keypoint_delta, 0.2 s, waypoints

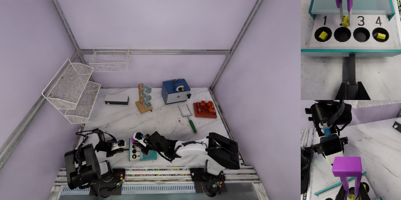R -87 756 275, -89 38 27, 29 0 96, 16. L -187 853 260, 68 73 6, 8 0 -100, 14. Camera 882, 1 78 63, 100 -1 0

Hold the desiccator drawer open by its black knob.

R501501499495477513494478504 L500500500499500506500500494
